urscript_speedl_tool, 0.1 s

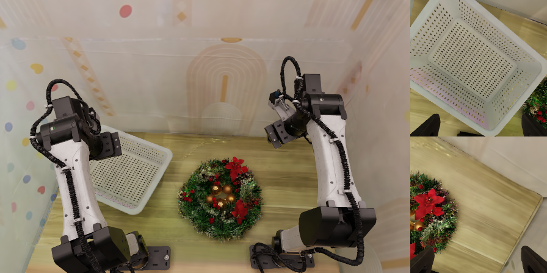R 232 642 434, -9 94 34, 91 -6 42, 87. L -306 644 373, -3 93 36, 97 -6 25, 83. Camera 909, -1 83 55, 100 1 0

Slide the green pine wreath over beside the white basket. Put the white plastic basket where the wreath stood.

speedl(in_tool([0.042, -0.057, 0.094, 0.24, -0.08, -0.63]), a=5) # right
rq_move(21) # right
speedl(in_tool([-0.038, -0.069, 0.043, 0.03, -0.04, -0.49]), a=5) # left
rq_move(38) # left
